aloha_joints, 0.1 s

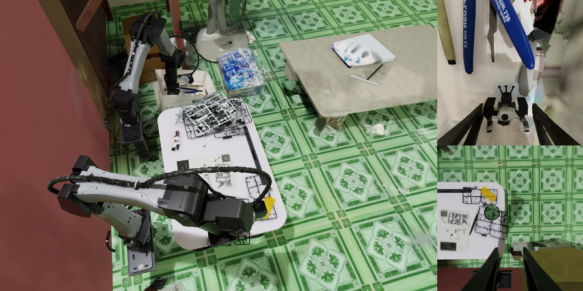R joints -24 78 82 -73 -9 -23, 280 -344 494, 40 0 -92, 0 -100 1, 39. L joints 55 143 73 -25 -4 50, 193 541 88, -11 -3 -99, 7 -100 2, 74. Camera 199 -537 1223, 12 52 -85, 98 -22 0
[0.953, 2.497, 1.272, -0.433, -0.070, 0.881, 0.79, -0.421, 1.361, 1.439, -1.266, -0.165, -0.393, 0.42]

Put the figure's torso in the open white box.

[0.952, 2.495, 1.301, -0.444, -0.078, 0.870, 0.80, -0.421, 1.361, 1.439, -1.266, -0.165, -0.393, 0.42]
